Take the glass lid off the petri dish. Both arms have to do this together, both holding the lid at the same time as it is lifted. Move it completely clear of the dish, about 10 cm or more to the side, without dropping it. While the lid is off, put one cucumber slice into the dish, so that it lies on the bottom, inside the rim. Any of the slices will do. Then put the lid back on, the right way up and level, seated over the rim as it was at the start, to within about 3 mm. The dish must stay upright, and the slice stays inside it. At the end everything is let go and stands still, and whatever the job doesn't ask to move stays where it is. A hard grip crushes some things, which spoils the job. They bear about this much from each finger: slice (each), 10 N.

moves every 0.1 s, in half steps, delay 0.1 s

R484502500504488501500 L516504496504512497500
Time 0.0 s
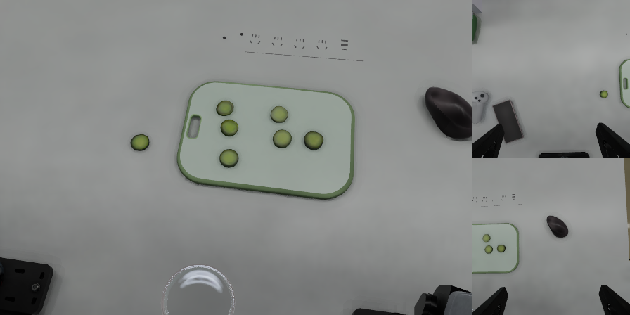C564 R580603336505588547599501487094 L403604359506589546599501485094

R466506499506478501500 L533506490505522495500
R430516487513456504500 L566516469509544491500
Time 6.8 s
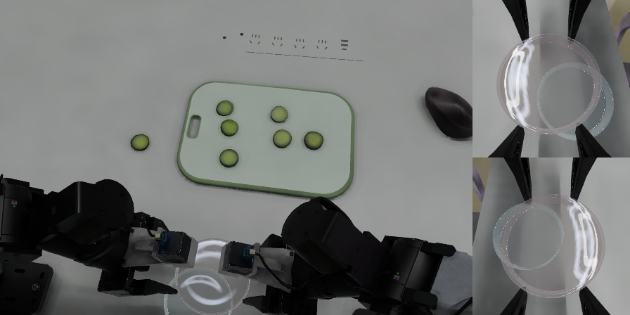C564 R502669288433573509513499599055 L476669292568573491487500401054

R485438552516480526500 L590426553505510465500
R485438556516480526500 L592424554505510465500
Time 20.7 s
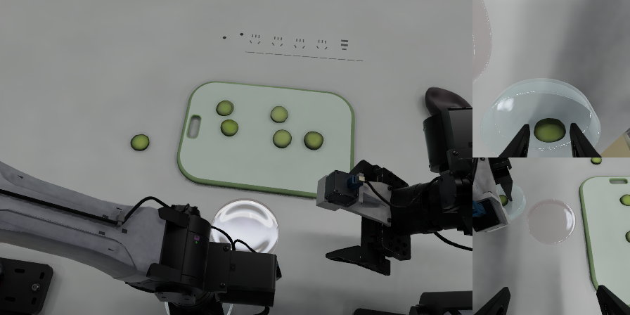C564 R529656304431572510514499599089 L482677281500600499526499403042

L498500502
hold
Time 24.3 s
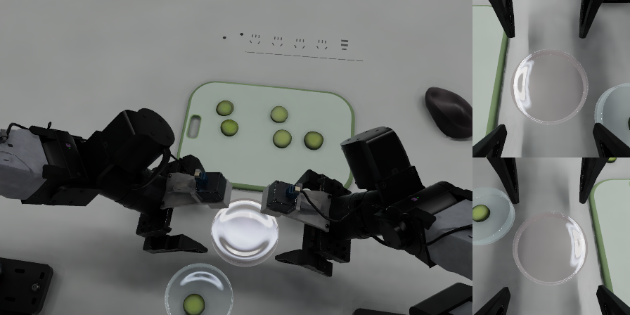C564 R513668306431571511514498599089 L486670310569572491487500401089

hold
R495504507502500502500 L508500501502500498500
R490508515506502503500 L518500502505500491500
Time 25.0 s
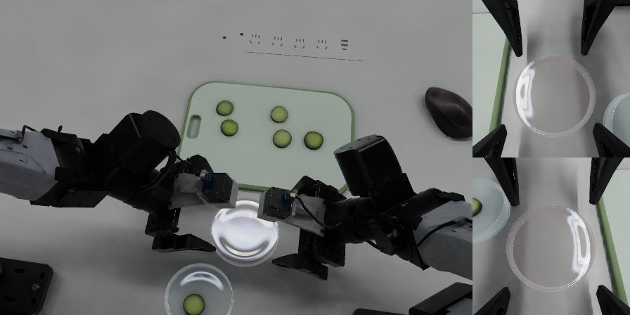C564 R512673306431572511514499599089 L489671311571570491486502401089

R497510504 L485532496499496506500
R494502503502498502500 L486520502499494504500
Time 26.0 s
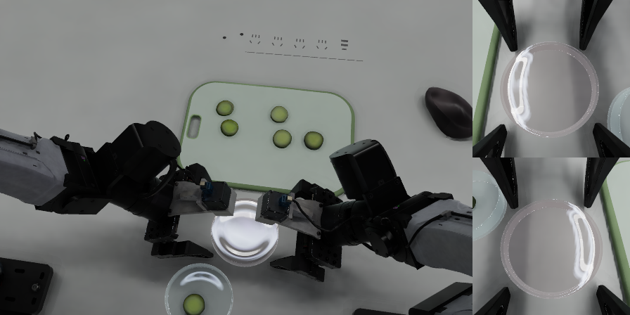C564 R512677306431572510514500599081 L488677310570571491486500401080

R502502500500500500482 L496506501499498504481
hold
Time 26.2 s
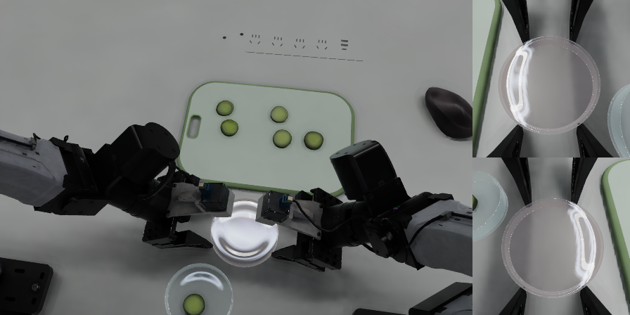C564 R512677306431572509514501599056 L487677310569572491487500401056

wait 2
R493492507506498503500 L515486504501500494500
R485484512509496509500 L527474504504502487500
R481466513509494509500 L535452505504502485500
R478448513510494511500 L541432509506502481500
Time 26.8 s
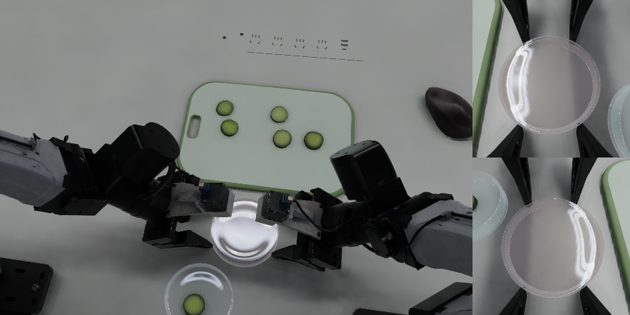C564 R512677306431572509514501599056 L487677310569572491487500401055

R479434511507496509500 L537418507504502483500
R479420507505496509500 L535404503506502483500
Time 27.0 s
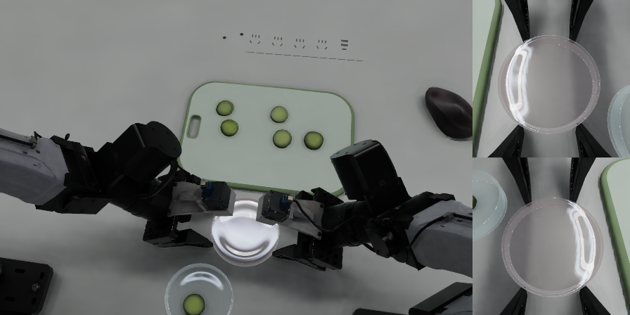C564 R512676306432572510515500599055 L487677310568573490488498401054

R467408508508498513500 L527398494507502479500
R459402511510500517500 L522400487507500477500
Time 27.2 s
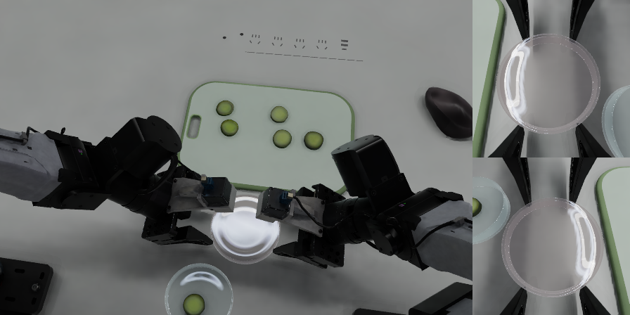C564 R512673306432573511515499599055 L487674310567573490488498401054

R441412500511502523500 L521406475508502473500
R429422493514506528500 L524410467508502467500
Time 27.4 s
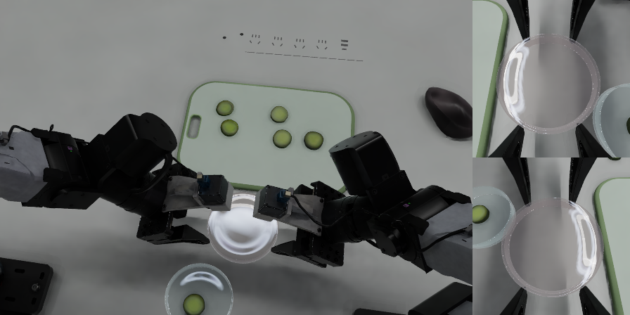C564 R511669305433573511514498599055 L486670309567574492489499401054

R417426485514506530500 L517422457507502465500
R411426482515506534500 L516426455505502463500
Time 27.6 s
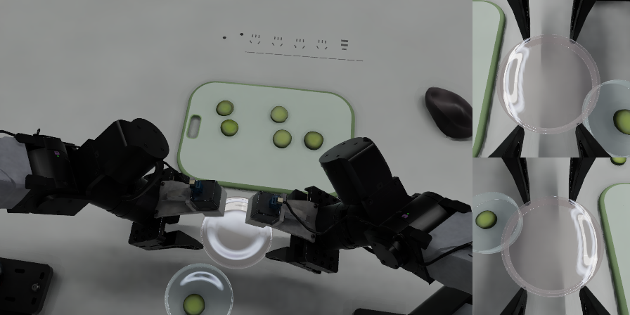C564 R508668302433574512515497599055 L483668306567574492489499401054

R407420484515506538500 L514426456505500463500
R403416485513508541500 L515424458505500463500
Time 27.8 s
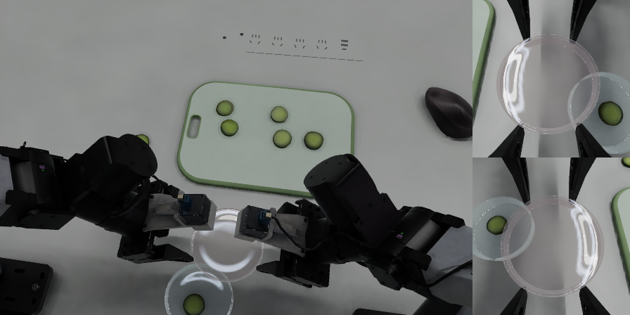C564 R505668297433574512515498599055 L480669301567574492489499401054

R403416483511508541500 L515426458505498463500
R401418481509508539500 L513426458503496465500
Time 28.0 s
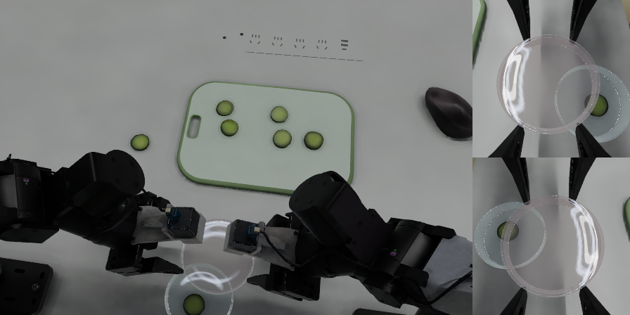C564 R502668293433574512515498599055 L476669297567574492489499401054

R402418477507508539500 L515428458503496463500
R403420471505506538500 L516430455503498461500
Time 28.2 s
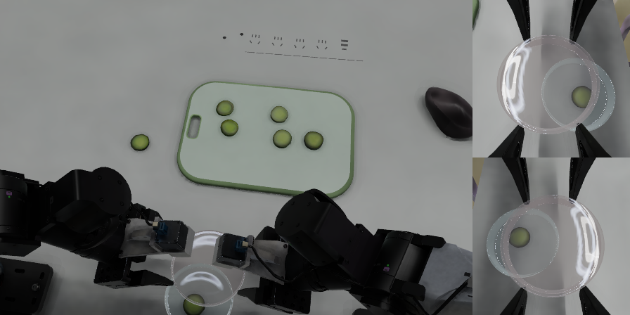C564 R499668290434574512514497599055 L474669294567574492490499401054

R418430475505504536500 L520452465501500466500
R431440481504502532500 L519476473501500474500
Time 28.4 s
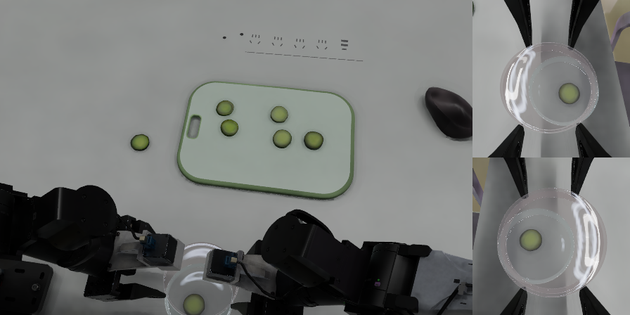C564 R497670285435575511514498599055 L472667289568573492489499401054

R441440494504500534500 L526488486503500475500
R444440501505500536500 L529492492503500477500
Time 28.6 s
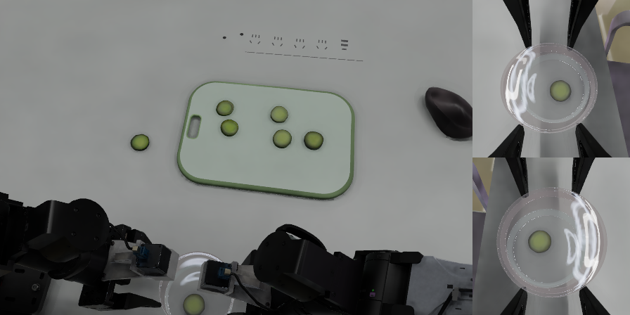C564 R495670282436576511514498599054 L470669286569572491488498401054

R459444508504500534500 L546474498503500473500
R471450508504500530500 L563454500502500469500
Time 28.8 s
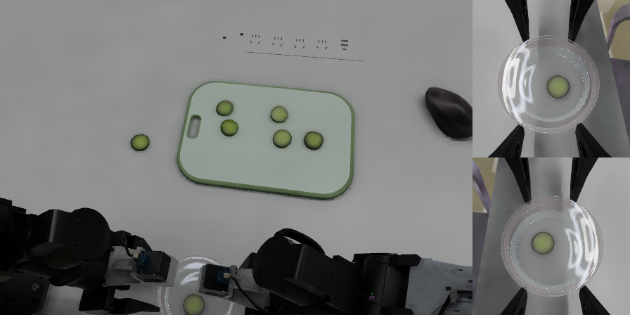C564 R495671281435575510513498599054 L469672285568573491488498401054

R475448509504500530500 L566450497502500469500
R473444510504500532500 L562452498503500473500
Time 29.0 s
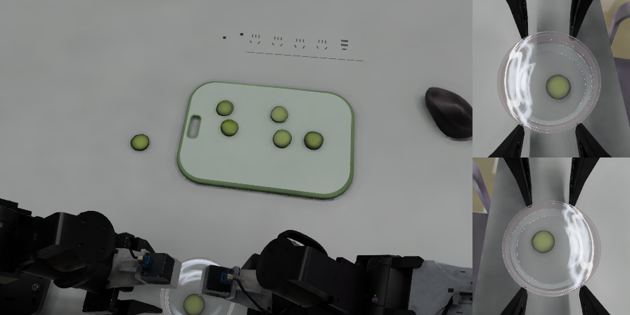C564 R495671281434574511513498599054 L470673285568573491488498401054

R467456508504498528500 L550458499503500475500
R465470509503498526500 L538464499503502477500
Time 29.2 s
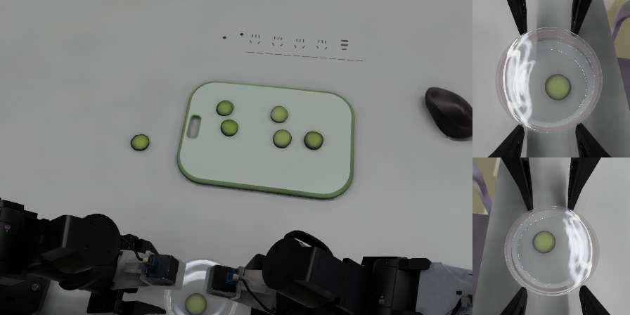C564 R496671281432573511513498599054 L471675285567574491489498401054

R463480507503498522500 L532464500501502478500
R461482507503498522500 L526466499501502480500
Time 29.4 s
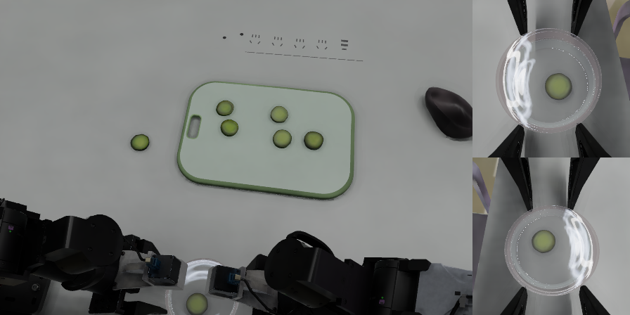C564 R497672281433573511514498599054 L471675285567574491489498401054

R466484503502498518500 L518476500502502484500
R474492501500500514500 L510484503502502488500
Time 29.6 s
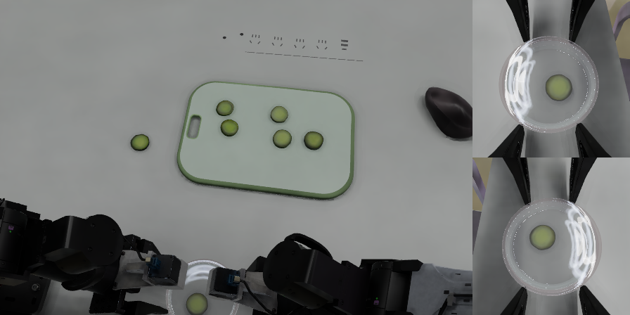C564 R497675281434574511514498599054 L472675285567574491489498401054

R484490500499500510500 L500494502503502492500
R494490499499500508500 L490502501503502496500
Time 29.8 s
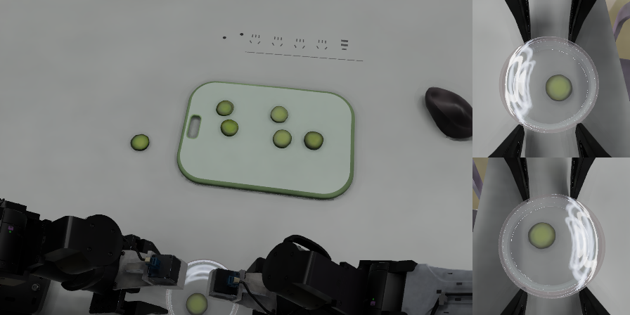C564 R497676281434574511514498599054 L472675285567573491489498401054

R496486499499500506525 L492498501503504496526
R496486499499500506525 L494494501503502496526
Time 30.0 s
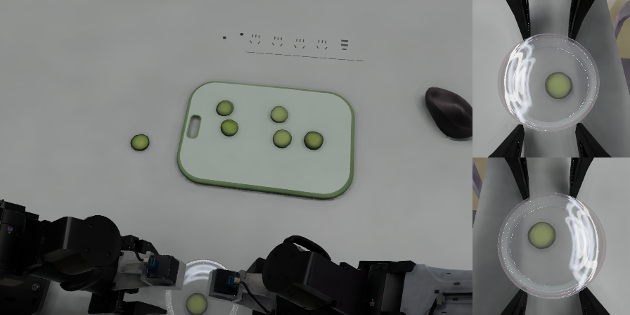C564 R497677281434574511514498599060 L471676285567574491489498401059

R494486499499500506513 L500490500503502496514
R494488499 L498494500
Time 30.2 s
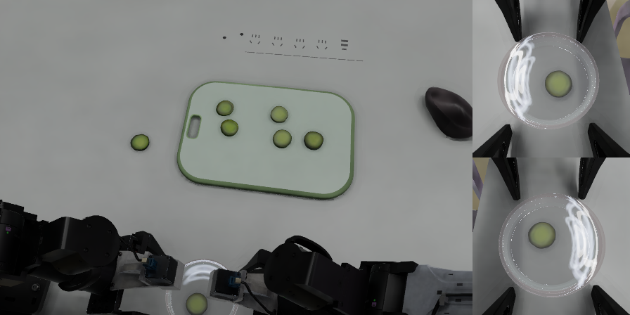C564 R497676281433574511514498599079 L471676285568573491489498401079

R494488499 L498496502
R492486499499500506500 L498496502
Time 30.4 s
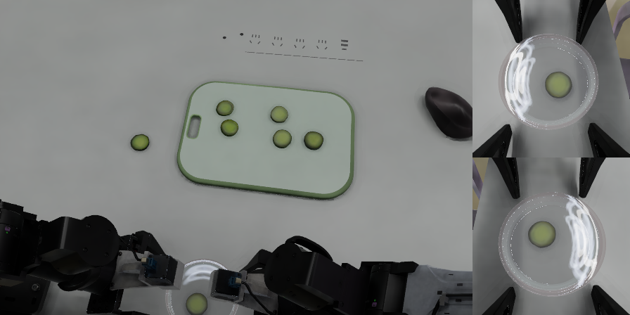C564 R497676281433574511514498599079 L471676285568573491489499401079

R492488499 L498498500
R494492501
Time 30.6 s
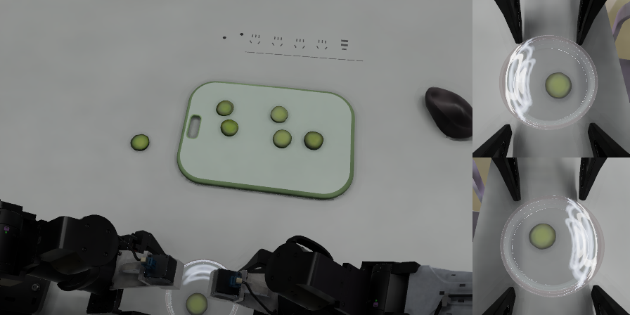C564 R497676281433573511514498599079 L471675285568573491489499401079

R496494501 L496502501
R496494501 L496502501
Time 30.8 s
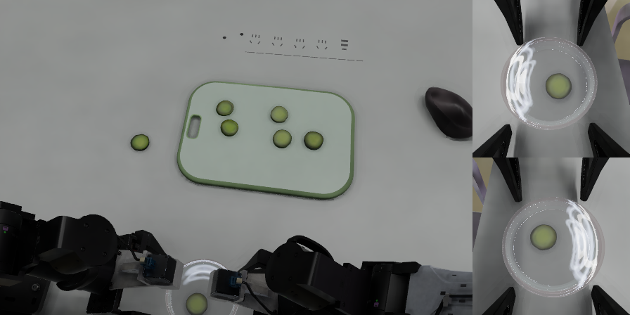C564 R497675281432573510513498599079 L471675285569572492489499401079

R496496503
R498496502
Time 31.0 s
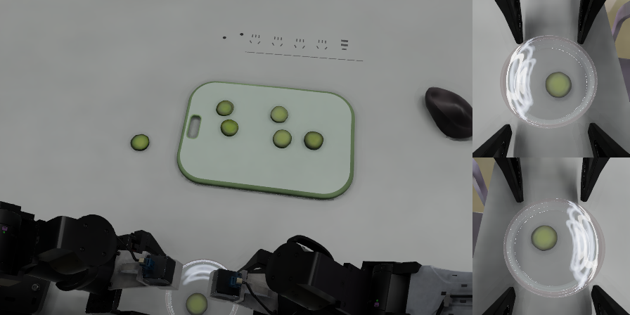C564 R497675281432572510513499599079 L470675285569572492488500401079

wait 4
R496498501
R496498503
R516502496497500490506 L480506501499502510505
R535506491495500480506 L462510499499502520505
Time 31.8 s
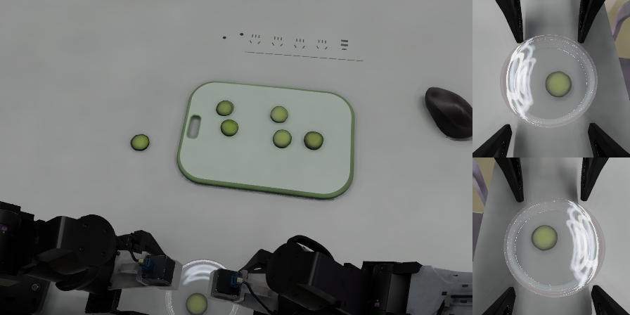C564 R497675281432573510513499599080 L470675285568573492488500401080

R549474485496498482508 L449478499499502520508
R559448486496498484505 L445444499498502516506
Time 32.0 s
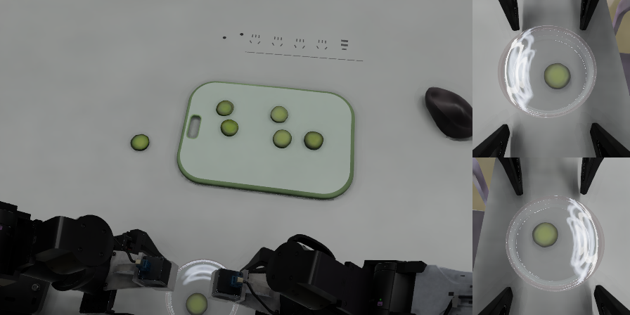C564 R498675280433574509513499599084 L468676285566575492488500401083

R557428488497498490500 L456410502497502504500
R559428490497498490500 L458402504496502501500
